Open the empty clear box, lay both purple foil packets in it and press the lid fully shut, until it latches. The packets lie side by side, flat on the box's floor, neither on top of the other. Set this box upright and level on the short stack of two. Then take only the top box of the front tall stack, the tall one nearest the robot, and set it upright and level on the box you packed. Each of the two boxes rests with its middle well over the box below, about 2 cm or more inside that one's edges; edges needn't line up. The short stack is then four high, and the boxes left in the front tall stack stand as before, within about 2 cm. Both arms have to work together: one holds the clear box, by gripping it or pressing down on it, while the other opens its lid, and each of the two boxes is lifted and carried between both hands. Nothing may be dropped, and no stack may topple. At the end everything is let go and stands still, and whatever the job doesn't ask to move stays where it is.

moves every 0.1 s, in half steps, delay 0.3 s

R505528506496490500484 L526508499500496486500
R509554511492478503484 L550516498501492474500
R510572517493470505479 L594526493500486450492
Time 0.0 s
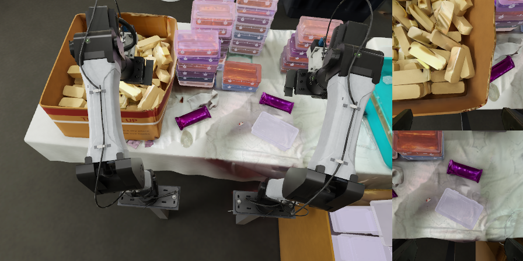C564 R581640351505590543599500489092 L459638361505588547599499490093

R510572519495464507486 L627526487500482432492
R506570517497462506479 L651530481495482418490
R504568518499460508485 L660534475488484413494
R502568518505460507479 L664542469478494416491
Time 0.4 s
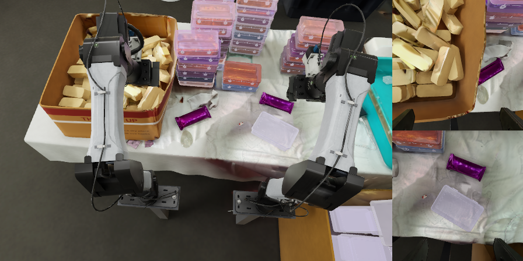C564 R583649352501592538600500497066 L468643362515587547599487493087

R502570518507460509485 L661546465473502421493
R502570516509460509479 L654550460468508429491
R502570516509460511485 L648554457464510436494
R500568514513460509483 L635554452463512442492
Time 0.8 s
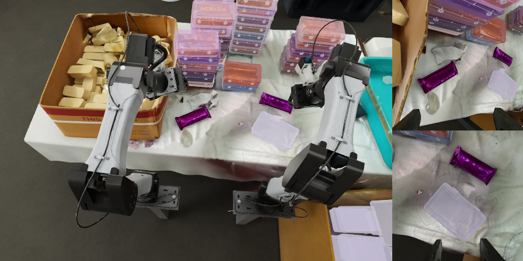C564 R585661355492593536599503514038 L493651361546576546587450496075

R500564514515462508489 L621556452464512448495
R498562514517462508485 L611562453463512456493
R500562514517464508490 L603570452459512462495
R495554511517468508500 L593570455465508472493
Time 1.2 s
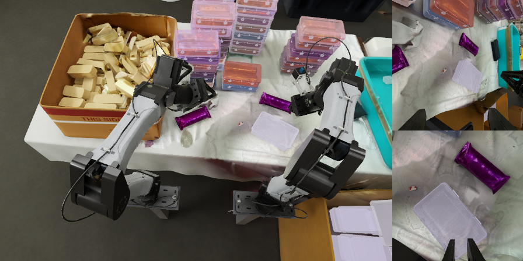C564 R587674357483592537595505531012 L517661357571561535566425496064

R495546509517472508500 L587568456471504477495
R495538509519474506500 L582568458478500482494
R495538509519476506500 L575572465480496486500
R493532505515480506500 L565576472483486490500
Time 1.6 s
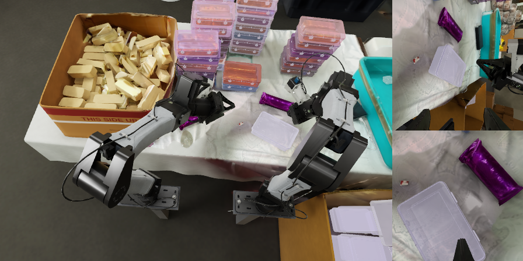C564 R589685358476589539589504545000 L535671352585548523549413501056

R493522505513484507500 L560578479485480494500
R495516507511486505500 L555578486489472493500
R497514506511488505500 L551578492491468493500
R496510504509492505500 L542582499491460493500
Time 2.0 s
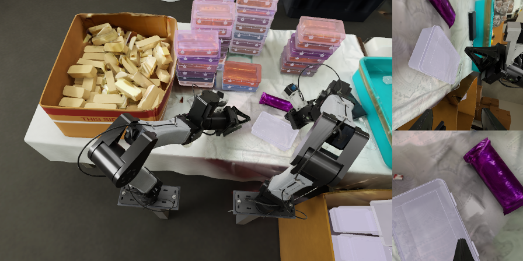C564 R589692359471586542584502554000 L550681345590539519539408503051

R494504503507494507500 L537584506493454493500
R494498503507496505500 L526572513493456495500
R496498504507498505500 L514560517494460497500
R496498502505498506500 L505530522498470496500
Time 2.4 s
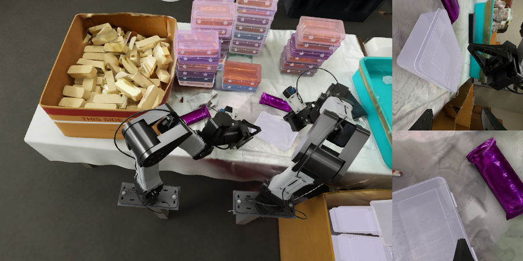C564 R589695359469585543581500558000 L561692341591532528531405507051

R496496504505498506500 L500508520500480496500
R496498502505498506500 L500496518502486496500
L504492514502492496500
L505494509502494498500
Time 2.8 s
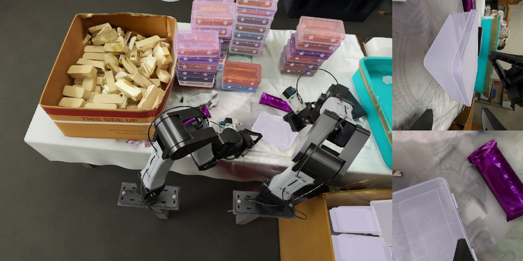C564 R589695359468584543581500559000 L564702341586532540528405514051

L507494507
L507494505
L506494503
L504496504
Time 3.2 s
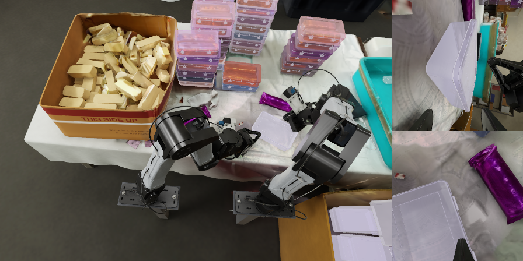C564 R588694360466583545580501560000 L563702342584531544527405515051

L504496502
hold
hold
hold
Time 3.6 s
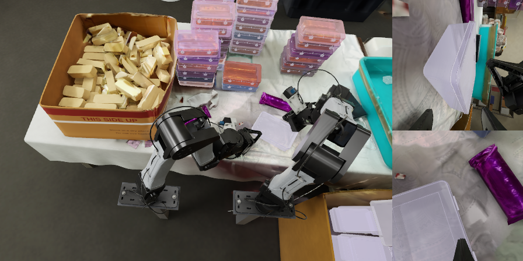C564 R588694360466583545580501560000 L564701343584531545527405515051

hold
R502512500498502498500 L506498501
R504524500498504498500 L511496505500504500500
R504528496 L511498505
R501528494 L506502501
R502522496 L502506500
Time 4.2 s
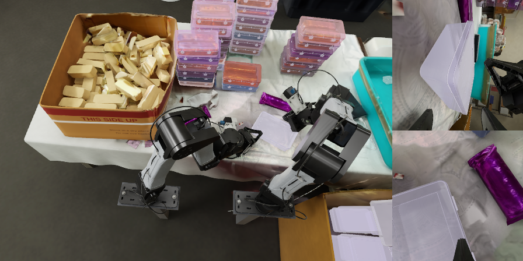C564 R588695360466582545580500560000 L565701343584530545526404515051

R502520496 L502508500
R503516494494504499500 L502508500
R505512489492504499500 L502508500
R505514487490504499500 L502508500
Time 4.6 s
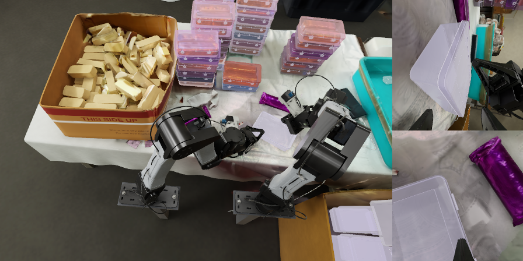C564 R588699360466582545580500560000 L566700344585529545525404514051

R506516483488504497500 L502506500
R504516481488504497500 L502506500
R504516479488504497500 L502508502
R501516478490504497500 L502506502
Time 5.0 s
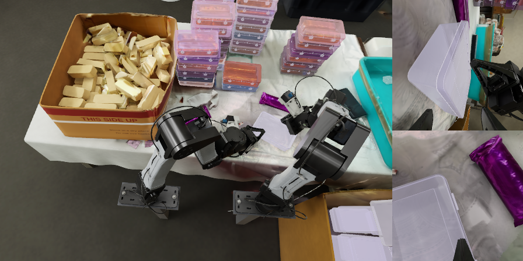C564 R588700360466582545580500560000 L567700344585529545525404514051

R499516476490504497500 L502508502
R499518474488504497500 L500508500
R499518476487504495500 L498508500
R499516476487504495500 L498506500
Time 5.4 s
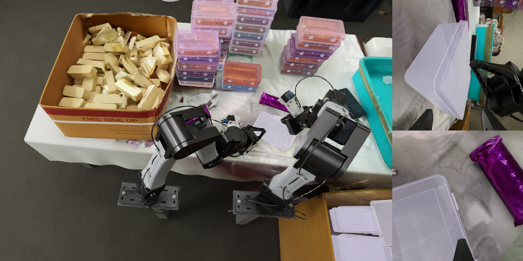C564 R588700359466582546580500559000 L567700344585529545525404514051

R499516476487504495500 L498508498
R501516476487504495500 L498504500
R501518478487504495500
R500516480490504497500
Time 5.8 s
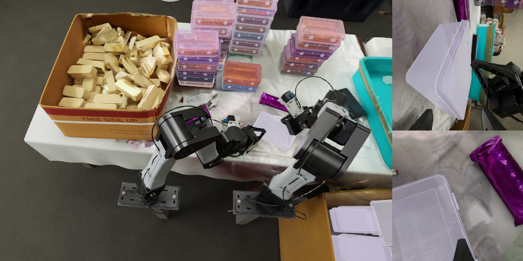C564 R588700359466582546580500559000 L568700344585529544526404515051

R502516482490504497500
R502514486490502497500
R505514487490502497500
R505514487490502497500
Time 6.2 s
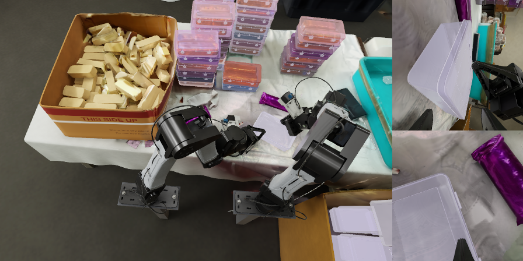C564 R588700358466582546581500559000 L567701344585530543526405515051

R505514487492502497500
R505514487492502497500
R505514487492502497500
R505514487492502497500
R505514487492502497500
R505514487492502497500
R505514487492502497500
R505514487492502497500
R502516486490502497500 L500500504
R498518484490502499500 L501500506
R496520482490500499500 L503500510500498500500
R494522481488500501500 L505500509
R496522482490500501500 L505500506
R496522482490500501500 L502502504
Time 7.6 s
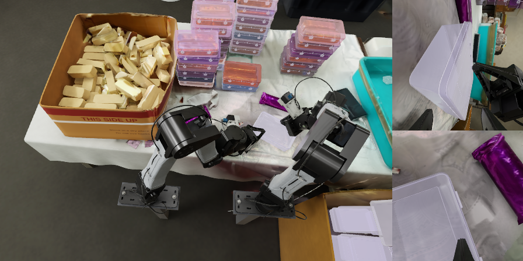C564 R588700358466582546581500559000 L567701345585530544527405515051

R496522482490500501500 L502498502
R496522482490500501500 L504492502
R496522482490500501500 L504486502
R496520482490500501500 L506478501
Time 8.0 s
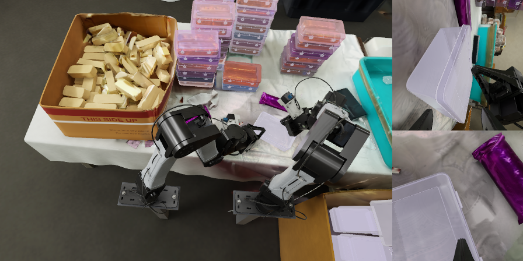C564 R587700358466582546581500559000 L567701346584530544527405515051

R496520482490500501500 L506470503
R496520482490500501500 L509464505503500494500
R496522482490500501500 L509456505505500491500
R496520482490500501500 L511452507505500491500
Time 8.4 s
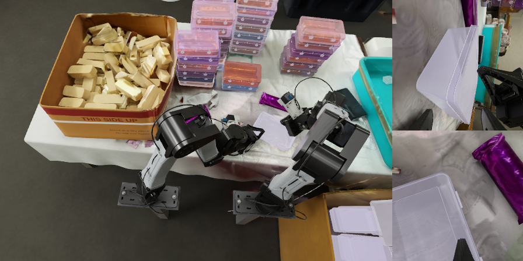C564 R587700358466582546581500559000 L567703346583534544530406517051

R496520482490500501500 L509452505505500491500
R496522482490500501500 L509450505505500491500
R496518482490500501500 L506450503505500491500
R496516482490500501500 L506450503505500491500
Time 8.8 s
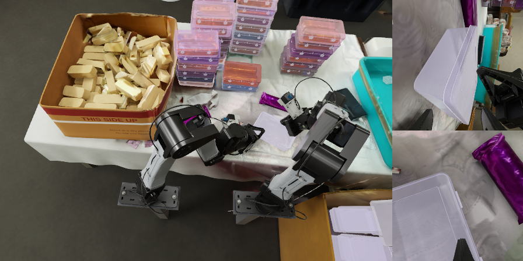C564 R587700358466582546581500559000 L567702346583535544530406517051

R496516482490500501500 L506454503505500491500
R496518482490500501500 L506460503505500491500
R496518484490500501500 L506464503505500491500
R496518484490500501500 L506466503505500491500
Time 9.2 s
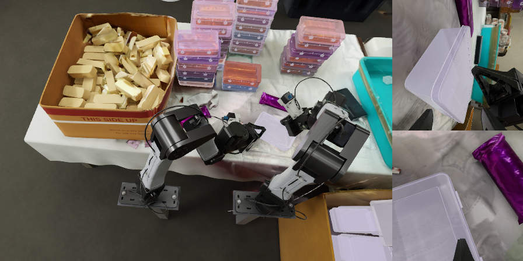C564 R587700358466582546581501559000 L567699346583534544530406517051

R496518484490500501500 L506466503505500491500
R496518484490500501500 L506466503505500491500
R496518484490500501500 L506468503505500493500
R496518484490500501500 L506472503503500494500
R496518484490500499500 L506474503503500494500
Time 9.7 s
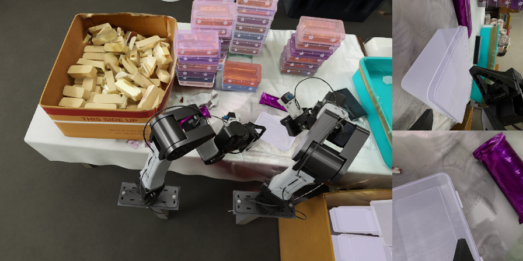C564 R587700358466582545581501559000 L567699346583534544529406517051

R496518484490500501500 L504480504504500496500
R496520484490500501500 L504488502
R496522484488500501500
R496524482488500501500 L496516498
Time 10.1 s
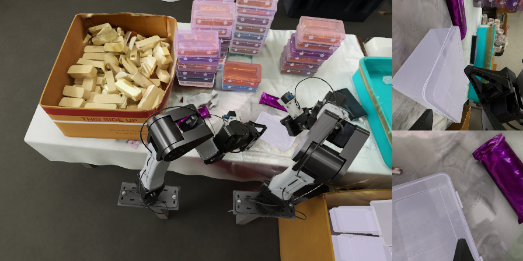C564 R587699358466582546581500559000 L568695346584531544527405515051

R496524482488500501500 L496516496
R496524482488500501500 L496516498
R496524482488500501500 L496516498
R496524482488500501500 L496516498
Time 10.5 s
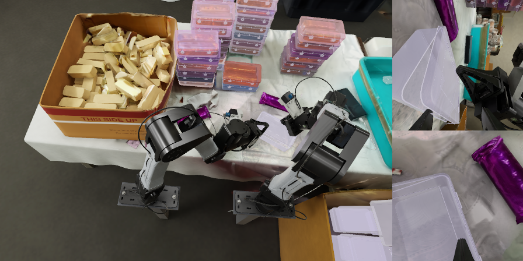C564 R587699358466582546581500559000 L569693347585529545525404514051

R496524482488500501500 L496514498
R496524482488500501500 L496514498
R496524482488500501500 L498514498
R496524482488500501500 L489516493
R496524482488500501500 L481518488
R496524482488500501500 L468514498
R496524482488500501500 L459504511
R498522486488500501500 L477490525
R501520492488500501500 L501478526
R503518494488500501500 L522474520501506494500
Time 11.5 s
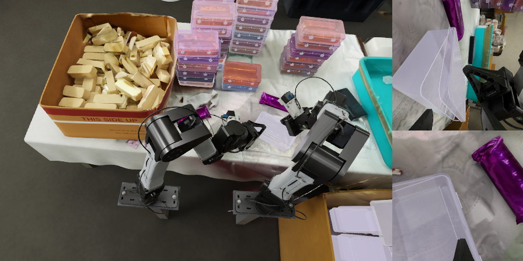C564 R587699358466582546581500559000 L566696347584532545528405515051

R506518497488500501500 L535468522503506492500
R504510500492500501500 L533458524505504491500
R500502500498500500500 L531452525505502491500
R496490500 L529448521505502491500
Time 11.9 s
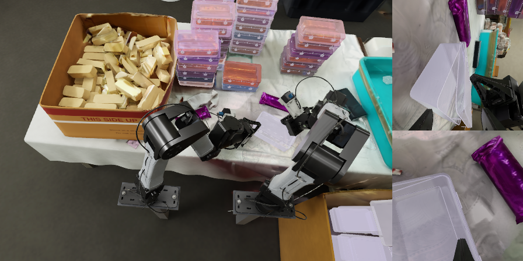C564 R588699358466582546581500559000 L563697350583535544530406517051

R494480503502500502500 L527440523507502489500
R498462504 L525432525509502489500
R503444508 L525426525509502487500
R534440498514502502500 L527422523510502485500
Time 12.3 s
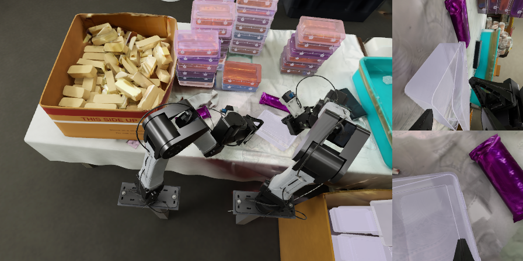C564 R588698358467583545581500558000 L566697352583537543532407519051

R566436494529504503500 L526420519510502485500
R593434489541504503500 L517440512507502489500
R600430491551500504500 L511454507505502491500
R589440488555498506500 L509458505505502491500
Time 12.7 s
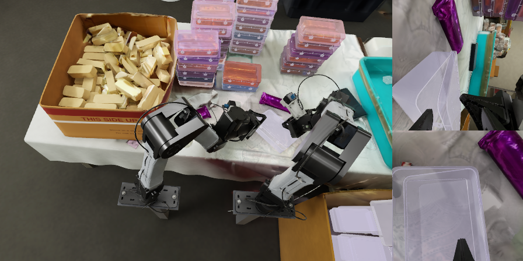C564 R589697352465585539583509555000 L568692356583535544530406517051

R574452481557498506500 L508458503505502491500
R528468479557496502500 L508458503505502491500
R494482481554496498500 L508464503505502491500
R461496476548496498500 L506480501
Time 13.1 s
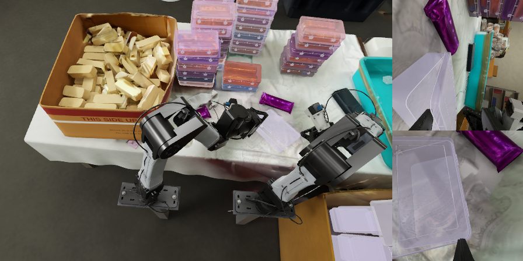C564 R603695341463578550588512547000 L569691356583534544530406517051

R459494477546500495500 L502494500
R476482487545502489500
R490478497541502487500
R509472511534500484500
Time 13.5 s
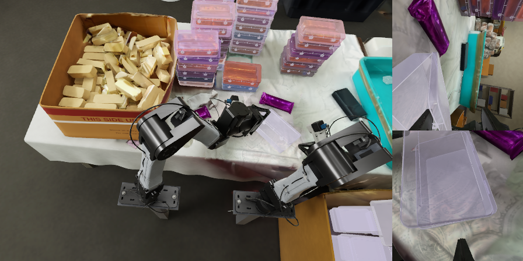C564 R598699331457568560587515547000 L570686357584531544527405515051

R523468522530500482500
R527466525526502483500
R527466525524502485500
R527468525523504487500
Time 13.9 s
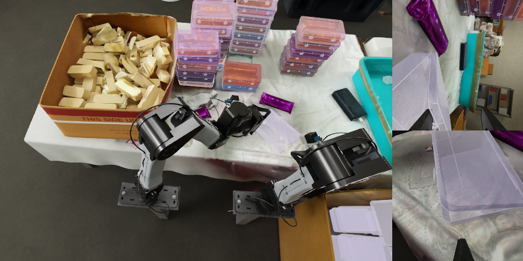C564 R592702327457562565587512547000 L570686357585530544526405515051

R527468525523504487500
R525470523519504490500
R520476518515502492500
R517482512509502495500
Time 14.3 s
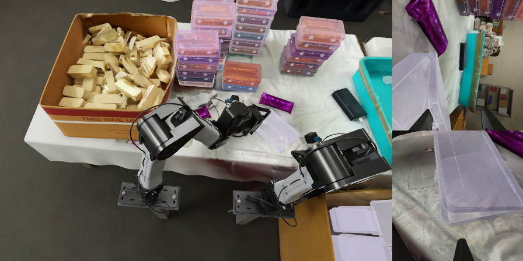C564 R593701327458561567587508548000 L570686357585530544526405515051

R513490509506502495500
R508494503
R504498502
hold
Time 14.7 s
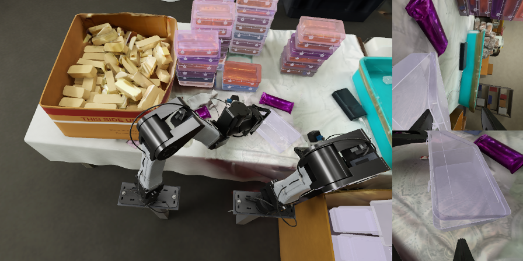C564 R595698329460557572588502547000 L570686357585530544526405515051

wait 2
R491502507498510502500
R482504514498522502500
R460506519497534508500
R438510521496540521500
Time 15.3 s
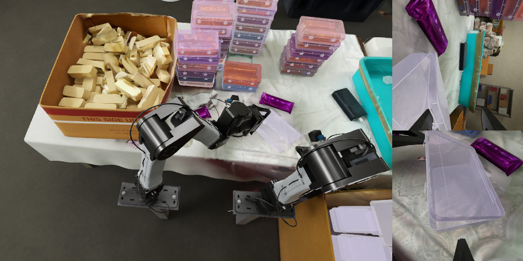C564 R596697330463557573589498546000 L570686357585530544526405515051

R440514517495540529500
R445518512494540537500
R456532501488530536500
R465544492482522532500
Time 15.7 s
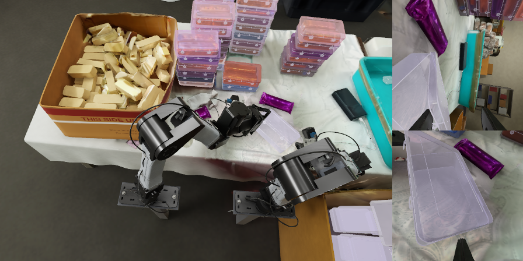C564 R595696334481557580593485533000 L570686357585530544526405515051

R476552485481514526500
R480554482482508518500
R480546484485504514500
R480538486487502510500
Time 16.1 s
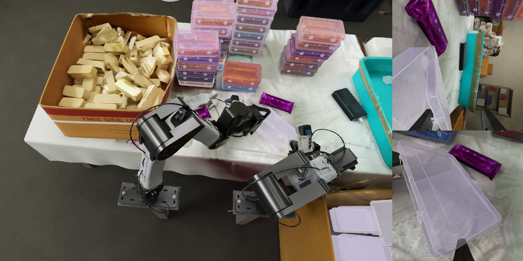C564 R591697336487556582598494520000 L570686357585530544526405514051

R483530488489502507500
R483530490491502507500
R483528490491502507500 L509500505498512502500
R481528490491500509500 L519498512498526502500
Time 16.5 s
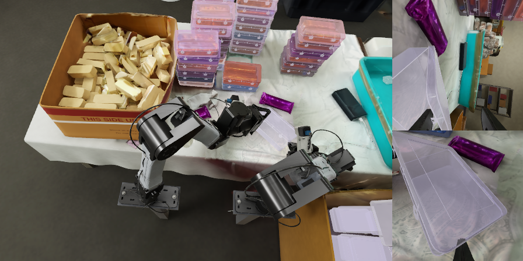C564 R591699335487558580598498518000 L570686357585530544526405514051

R485522492493500507500 L530492519500538500500
R489514495494500505500 L542494517502548498500
R494508497 L541508507500546502500
R498504498 L538512500498540504500
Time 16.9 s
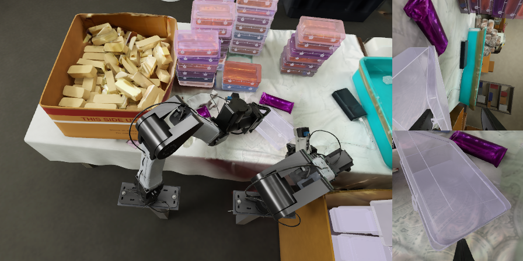C564 R590702335487560579599500517000 L570684359587530539527405514051

L538502500498528502500
L539492508500518502500
L538494516500510502500
L539498524500506502500
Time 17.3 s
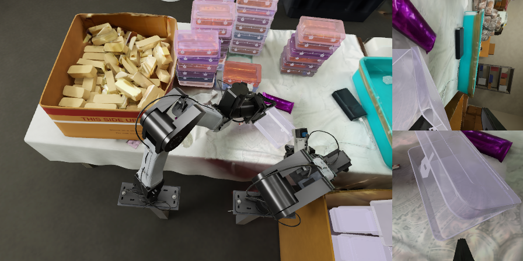C564 R589703334486561578599501517000 L575682363593529523528404509051

L541506527
L541512527
L543518527
L543522527
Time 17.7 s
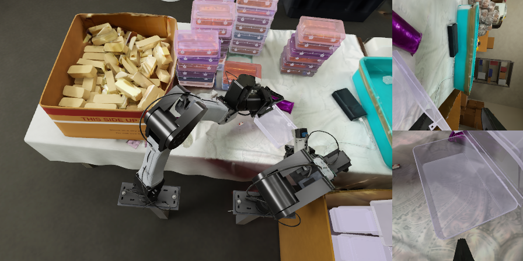C564 R589703334486561578599502517000 L581677366594528519528404507051

L541528525
L539532522496504504500
L527534511496504504500
L516532502496504504500
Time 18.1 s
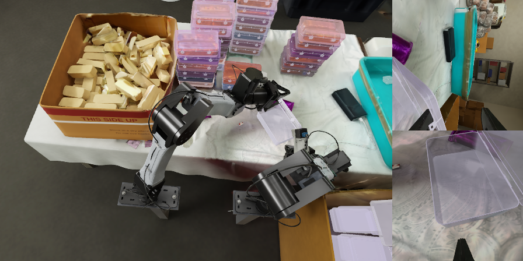C564 R589703334486561578599502517000 L587676371594528519527404506051

R500490504504498500500 L488524481496502504500
R501482508508498499500 L464516468
R503468512510496499500 L443510456499504512500
R506456515510496499500 L434486455504508516500
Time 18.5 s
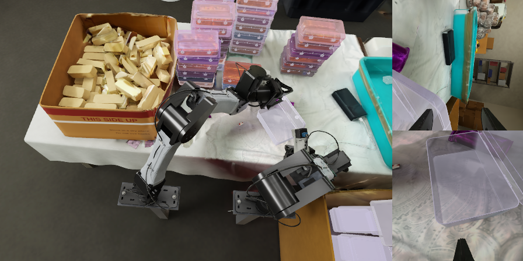C564 R589703334486561578599502517000 L590677374594528519527404506051

R512436517511498495500 L442464468515512522508
R521420522511498489500 L451462479520516530508
R523412524511496489514 L460466486526520535511
R523412522507496491506 L470452497536522532508
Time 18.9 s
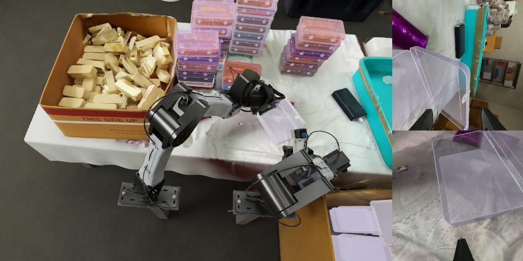C564 R587702334482561577598506517000 L581679367592537517536407509053

R527398525497490490509 L469432508544526531511
R530386531488482487505 L465422514548526533508
R543382541485474476516 L460420521554528534512
R548394547484468470512 L456422523556532536508
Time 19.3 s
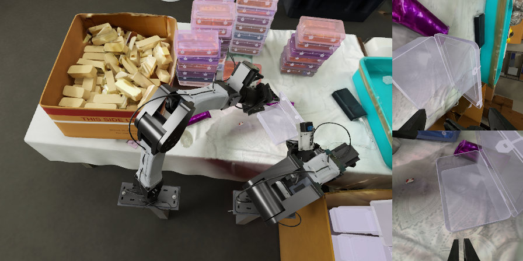C564 R587692335480561577598508519008 L572677363582557509557418501067

R551412557486464469516 L450424522559538540513
R554426566487462471511 L446422522561542541509
R556444580489462475516 L444426525561546543507
R557454590491462477511 L442434525559550543500
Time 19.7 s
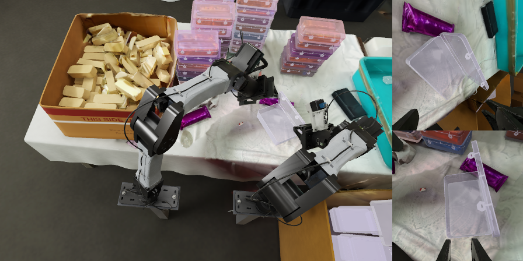C564 R591674341472569567594508532026 L564667363569572508571433478083

R556470600492466481516 L449452526553546540500
R553480607494468483512 L457474527545542539500
R545502612492470485518 L469498526532534535500
R539516612492470487513 L477506525524526529500
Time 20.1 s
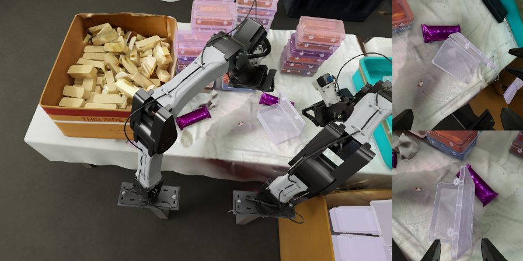C564 R599666354464576554586506550047 L554651362557581513573458446092

R520548606486464487514 L486514522514516520500
R506572602484458486508 L494518519510508513500
R483594578482446482500 L498520516503504510500
R468604558481436478500 L500522514501500508500
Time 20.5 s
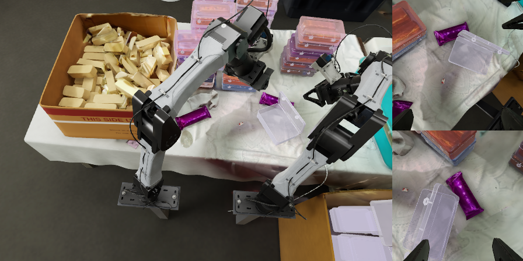C564 R604669372457580541577508563070 L549646364548586518567477429092

R470588534485436478500 L500520514501500508500
R478572521492440479500 L499522512499498508500
R491548513498452482500 L501518510499500506500
R499534510500462484500 L501512506
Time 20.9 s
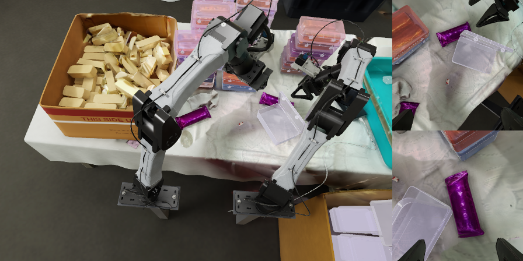C564 R599686384451586516557517580075 L548645365547586519565481426092

R505518509503474488500
R507508507505484491500
R507502507505490493500
R505500507503494494500
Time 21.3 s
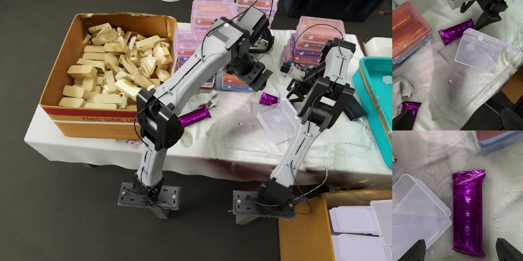C564 R595694385454589500538519591075 L549648366544588518565483426092

R505500507503496494500
R505500507504496496500
R503498510504496496500
R503498508
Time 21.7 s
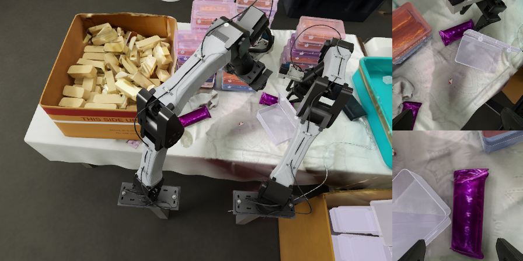C564 R596695384455589498534519592075 L548648366544588519565483426092

R500500504
hold
hold
hold
